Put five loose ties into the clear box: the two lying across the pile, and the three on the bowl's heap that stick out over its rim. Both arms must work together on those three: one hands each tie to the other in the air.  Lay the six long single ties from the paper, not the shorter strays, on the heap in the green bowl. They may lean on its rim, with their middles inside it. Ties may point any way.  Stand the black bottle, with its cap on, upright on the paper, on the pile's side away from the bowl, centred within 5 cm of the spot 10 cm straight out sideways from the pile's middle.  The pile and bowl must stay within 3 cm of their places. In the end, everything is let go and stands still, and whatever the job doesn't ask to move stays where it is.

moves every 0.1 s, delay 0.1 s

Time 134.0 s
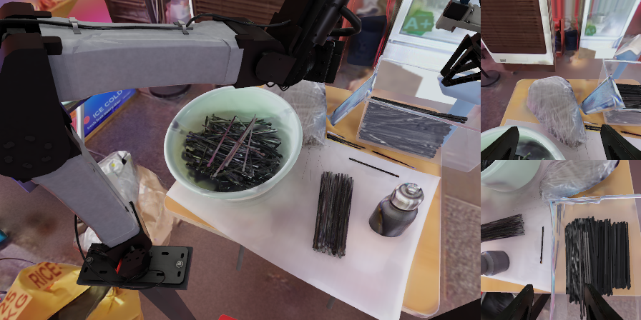C551 R601592379447584511545518587050 L530577382533542585593500464084

L495486500501503498500
L496487500
L498491499
L500496500
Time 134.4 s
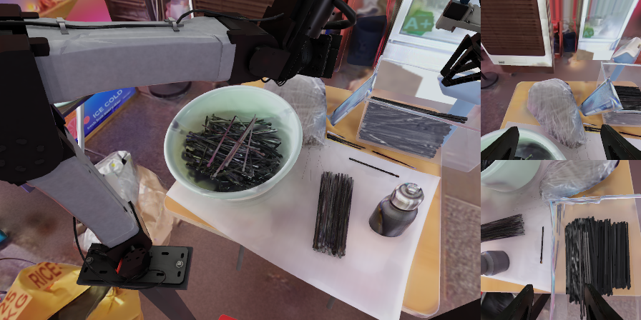C551 R601592379447584511545518587050 L529574383535541584593499462084

hold
hold
hold
hold
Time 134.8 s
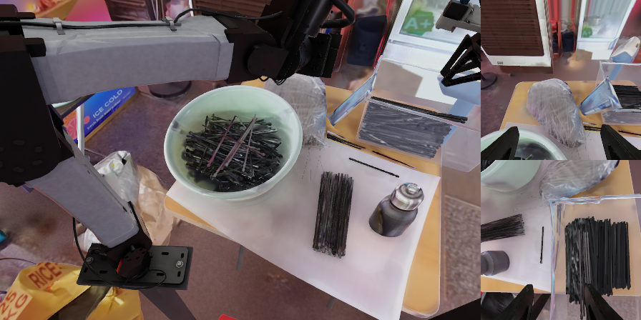C551 R601592379447584511545518587050 L529574383536541584592499461084

hold
hold
L500498500
hold
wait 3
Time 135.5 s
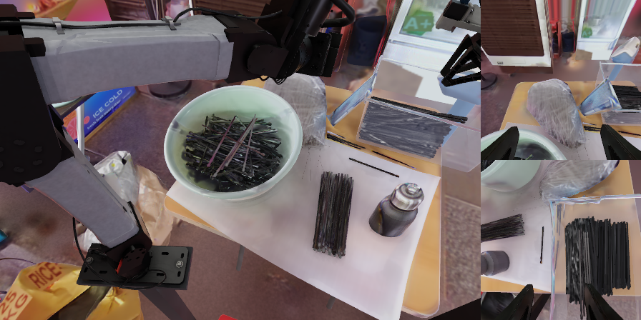C551 R601592379447584511545518587050 L529574383536541584592499461084

hold
hold
hold
hold
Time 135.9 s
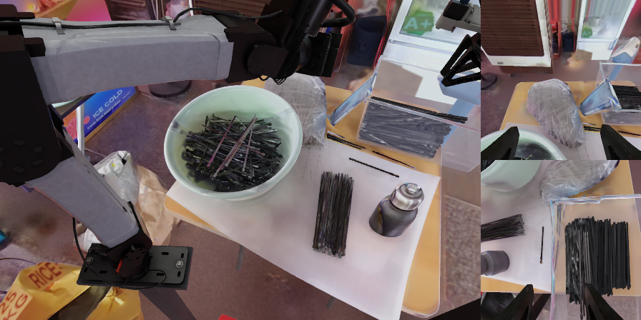C551 R601592379447584511545518587050 L529574383536541584592499461084

done
